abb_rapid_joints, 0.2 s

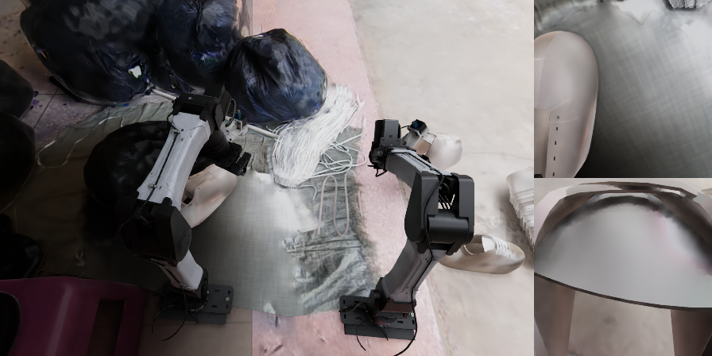R joints 1 109 71 -16 56 25, 437 -386 136, 34 -83 -45, -78 -51 35, 77. L joints -8 94 97 -84 7 17, 313 183 212, 13 -14 -98, -43 -90 7, 94. Camera -110 49 844, 53 3 -85, 8 -100 1
T_ROB_R: MoveAbsJ [0.6,108.5,71.3,-16.0,55.9,24.8], vmax, fine, tool0;
T_ROB_R: g_MoveTo 77.0;
T_ROB_L: MoveAbsJ [-7.9,94.4,97.3,-84.2,7.4,16.6], vmax, fine, tool0;
T_ROB_L: g_MoveTo 94.0;

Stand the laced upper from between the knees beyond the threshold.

T_ROB_R: MoveAbsJ [-4.3,115.9,81.2,-26.2,59.7,30.3], vmax, fine, tool0;
T_ROB_R: g_MoveTo 50.0;
T_ROB_L: MoveAbsJ [-1.9,92.6,92.5,-84.5,4.6,29.7], vmax, fine, tool0;
T_ROB_L: g_MoveTo 94.3;
